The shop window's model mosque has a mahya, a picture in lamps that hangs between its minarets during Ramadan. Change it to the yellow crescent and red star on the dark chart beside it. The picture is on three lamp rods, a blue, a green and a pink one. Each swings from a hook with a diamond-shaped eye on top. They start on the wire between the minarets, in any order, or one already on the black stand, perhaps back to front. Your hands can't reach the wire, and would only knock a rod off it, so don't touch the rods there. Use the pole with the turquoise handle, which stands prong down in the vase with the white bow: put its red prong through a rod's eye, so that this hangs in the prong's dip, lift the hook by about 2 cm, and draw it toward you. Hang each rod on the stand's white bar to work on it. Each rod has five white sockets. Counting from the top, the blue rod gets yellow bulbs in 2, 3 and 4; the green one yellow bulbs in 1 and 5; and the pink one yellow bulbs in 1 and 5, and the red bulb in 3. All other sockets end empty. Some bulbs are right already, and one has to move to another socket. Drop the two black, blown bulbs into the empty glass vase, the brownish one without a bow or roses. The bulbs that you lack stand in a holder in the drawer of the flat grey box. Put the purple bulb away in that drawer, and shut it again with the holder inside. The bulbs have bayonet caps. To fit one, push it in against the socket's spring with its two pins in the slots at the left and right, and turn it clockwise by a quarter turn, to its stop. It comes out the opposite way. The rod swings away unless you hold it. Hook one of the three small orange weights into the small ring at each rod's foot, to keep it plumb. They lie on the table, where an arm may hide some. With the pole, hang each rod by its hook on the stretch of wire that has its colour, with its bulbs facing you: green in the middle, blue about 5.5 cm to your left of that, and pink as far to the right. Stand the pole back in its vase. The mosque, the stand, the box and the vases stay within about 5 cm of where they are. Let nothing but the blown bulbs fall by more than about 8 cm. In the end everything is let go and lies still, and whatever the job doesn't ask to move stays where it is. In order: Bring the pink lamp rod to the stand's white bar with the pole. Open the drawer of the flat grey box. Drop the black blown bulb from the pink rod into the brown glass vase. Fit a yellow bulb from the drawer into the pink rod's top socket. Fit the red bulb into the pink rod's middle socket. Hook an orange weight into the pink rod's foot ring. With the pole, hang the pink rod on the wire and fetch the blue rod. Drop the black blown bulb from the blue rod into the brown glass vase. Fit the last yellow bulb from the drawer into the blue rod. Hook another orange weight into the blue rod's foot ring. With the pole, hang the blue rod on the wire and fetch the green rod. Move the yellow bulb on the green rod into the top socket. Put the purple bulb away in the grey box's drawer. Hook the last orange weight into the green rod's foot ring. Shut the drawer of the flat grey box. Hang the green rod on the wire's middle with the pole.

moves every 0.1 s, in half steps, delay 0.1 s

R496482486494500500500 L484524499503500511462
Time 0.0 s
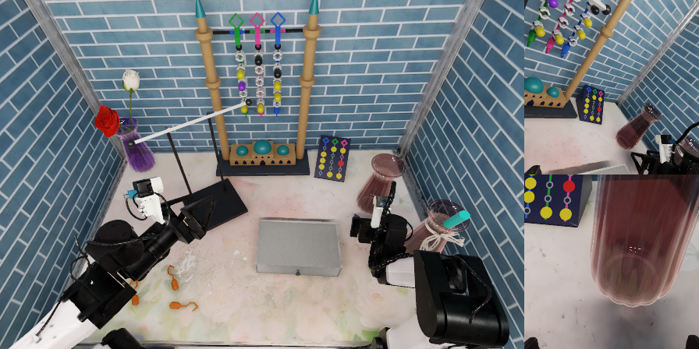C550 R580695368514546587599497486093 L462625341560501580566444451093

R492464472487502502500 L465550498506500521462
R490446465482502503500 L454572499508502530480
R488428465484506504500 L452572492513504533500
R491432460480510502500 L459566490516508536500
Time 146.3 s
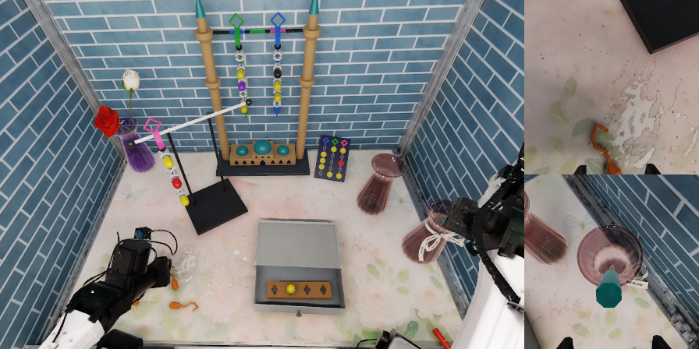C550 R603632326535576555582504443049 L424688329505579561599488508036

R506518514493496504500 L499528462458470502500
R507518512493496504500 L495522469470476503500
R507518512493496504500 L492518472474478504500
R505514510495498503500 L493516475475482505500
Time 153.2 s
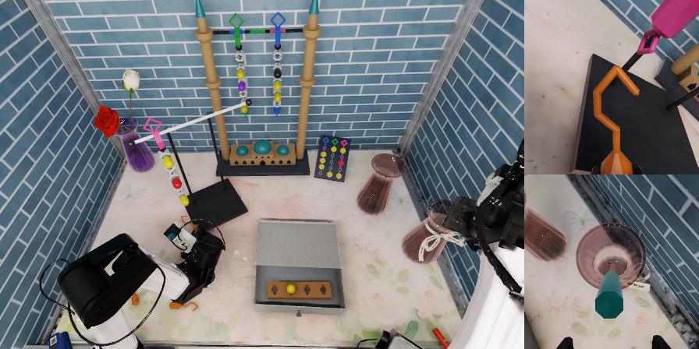C550 R604634328533578554583504444049 L442696362473532591573445541017

L499482531507498496500
L500484529507498496500
L504484526507500496500
L509486524506502495500
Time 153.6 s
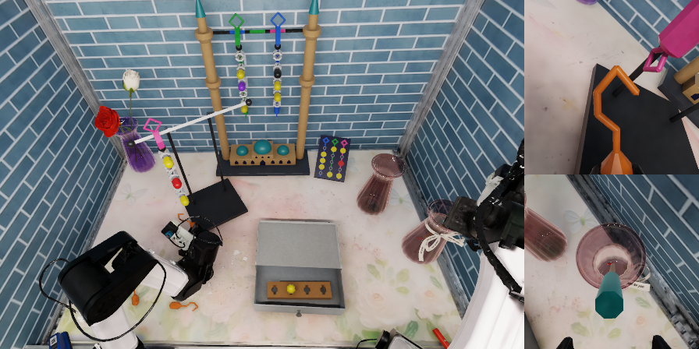C550 R604634328533578554583504444049 L439695364470531590571445543017

L513484521506504495500
L515484519506504495500
L518486518506504495500
L518486518506504495500
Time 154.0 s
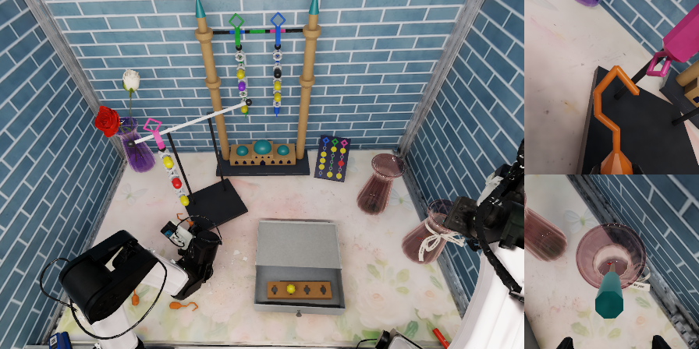C550 R604634328533578554583504444049 L439695365469531590571444543017

L514488515506504495500
L510494509
L505498506
hold
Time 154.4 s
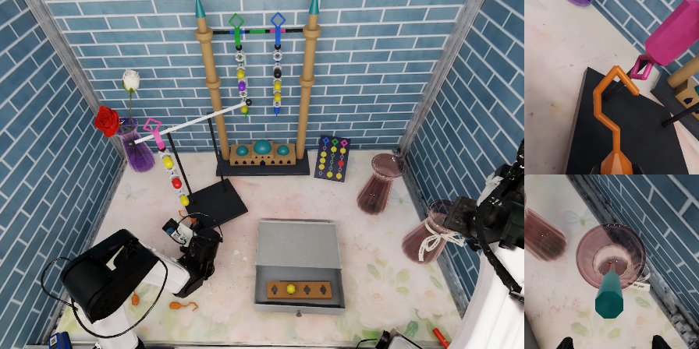C550 R604634328533578554583504444049 L440694367471529591571442541017

hold
hold
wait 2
L495500511
L494500521499502502500
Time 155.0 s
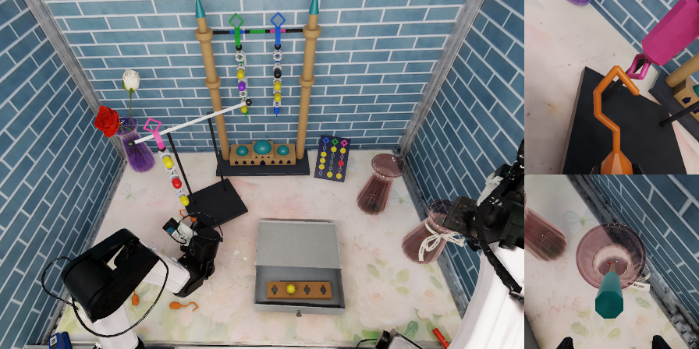C550 R604634328533578554583504444049 L441694367472529591571442540017

L494500519
L495498517
L497498516
L495498517500500500500
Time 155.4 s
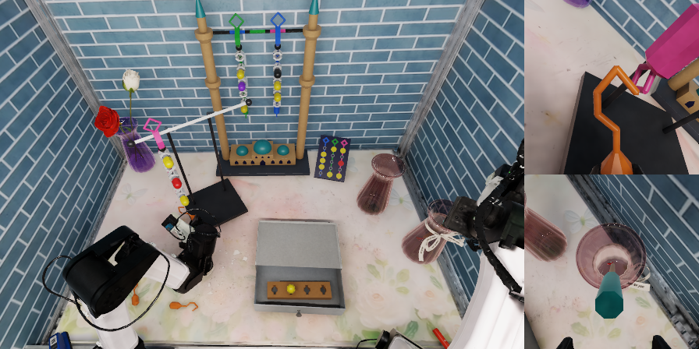C550 R604634328533578554583504444049 L439694370471529591571443541017

L495498515
L496498513
L492500512500498500500
L492500512
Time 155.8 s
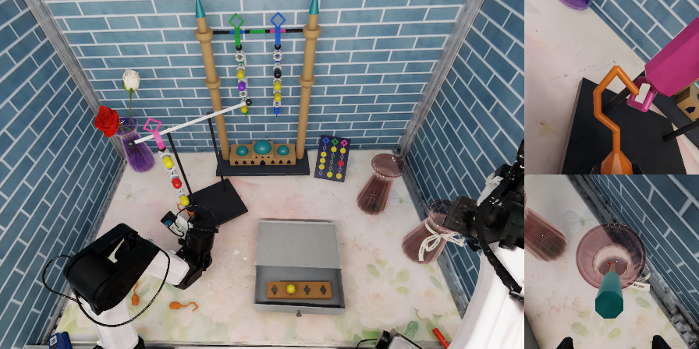C550 R604634328533578554583504444049 L438693373471529591571442541017

L493500508
L498500506
hold
hold
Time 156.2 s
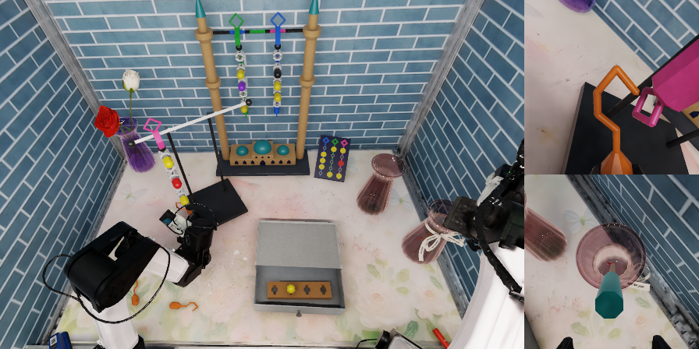C550 R604634328533578554583504444049 L436694374470529591570443542017

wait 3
L502496501
L501494498502498499500
L502494499
L504496499
L506496500501502498500
L509498499
L511500497501504498500
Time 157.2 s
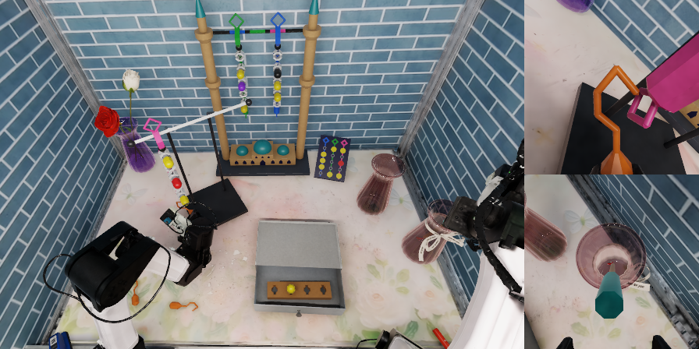C550 R604634328533578554583504444049 L437693375470529591570442541017

L516500496501506498500
L522502496499508496500
L525502495499510498500
L525504495499510498500
L523502494499510498500
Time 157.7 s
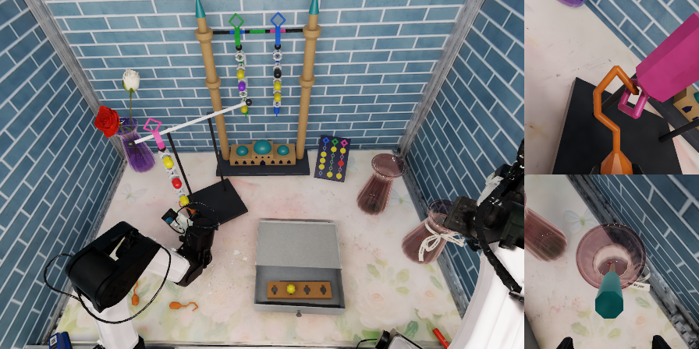C550 R604634328533578554583504444049 L439693375473529592571441539017

L523502494499508498500
L521502494499508498500
L516502495
L510500495
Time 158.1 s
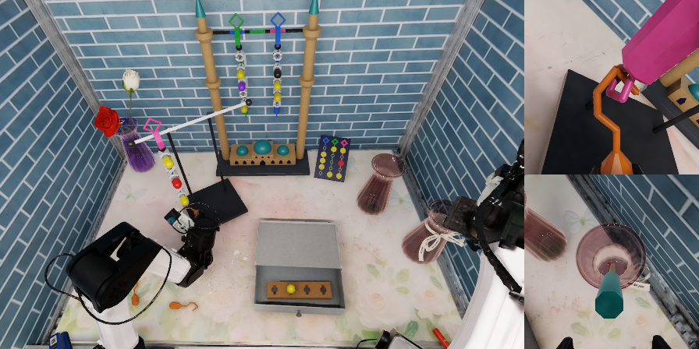C550 R604634328533578554583504444049 L441694375477530593572441537017

L507500496
L506500495
L506500495
L506500495
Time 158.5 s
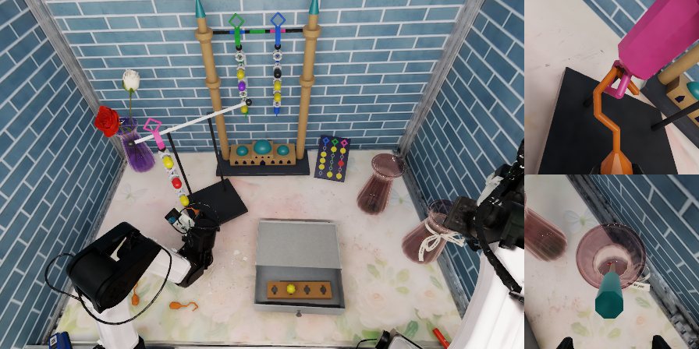C550 R604634328533578554583504444049 L442694375478530593572441536017

L503500497
hold
hold
hold
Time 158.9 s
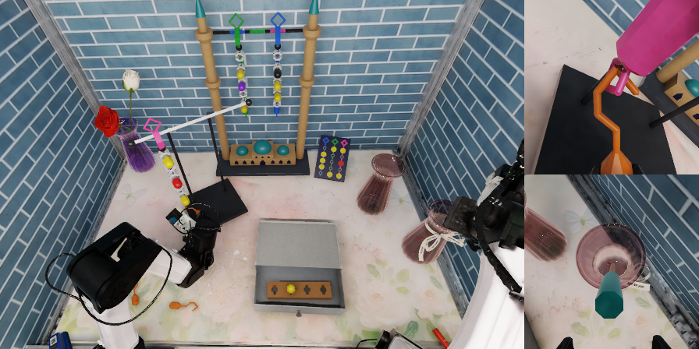C550 R604634328533578554583504444049 L443694374478530593572441536017

L491506495495500515500
L483512493492502533500
L478516491487504548500
L470520489484504558500
L466520488484502558500
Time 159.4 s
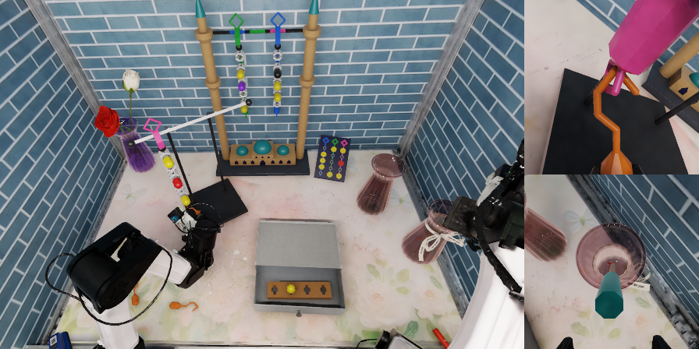C550 R604634328533578554583504444049 L442694374478530593580451535017

L464520489487500557500
L467518490489498549500
L469516493491498543500
L469514491490498539500
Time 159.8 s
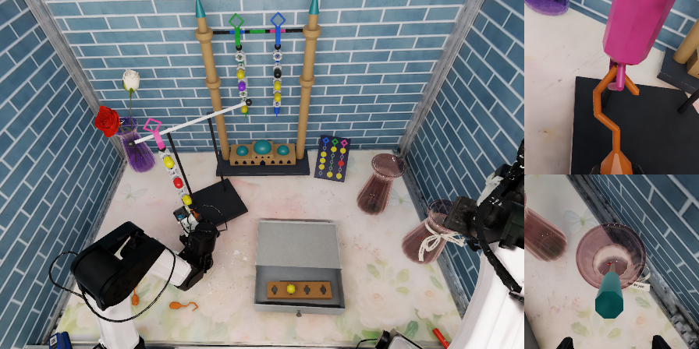C550 R604634328533578554583504444049 L440696372474531592590473534017

L467512490491498537500
L471510493494496527500
L475510494496494520500
L478510496498494514500
